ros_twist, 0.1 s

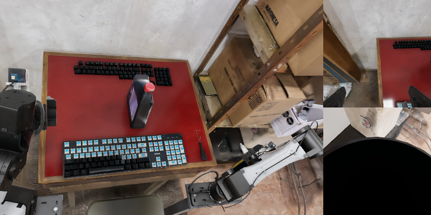R 165 -651 325, 39 -54 -75, -80 -61 2, 50. L 235 286 721, 85 3 -53, 2 -100 -2, 94. Camera -113 164 1325, 46 -32 -83, -14 -95 29

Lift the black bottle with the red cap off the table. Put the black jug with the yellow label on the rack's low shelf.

right_twist: {linear: {x: 0.114, y: -0.040, z: -0.227}, angular: {x: -0.26, y: -0.24, z: 0.25}}
right_gripper: {position: 0.008}
left_twist: {linear: {x: -0.001, y: -0.004, z: 0.000}, angular: {x: 0.00, y: 0.00, z: 0.00}}
left_gripper: {position: 0.095}
